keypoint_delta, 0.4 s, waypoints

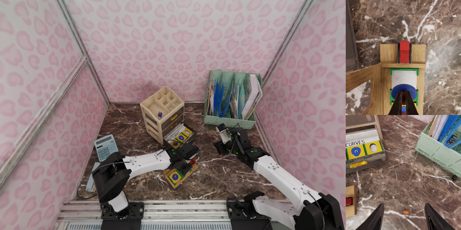R 252 735 418, -24 71 67, 90 -9 42, 63. L 55 812 315, 27 94 22, 64 -1 -77, 8. Camera 887, -1 77 64, 100 1 0

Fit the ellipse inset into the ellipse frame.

R500500500496501498504500502 L521417524505499494514502481
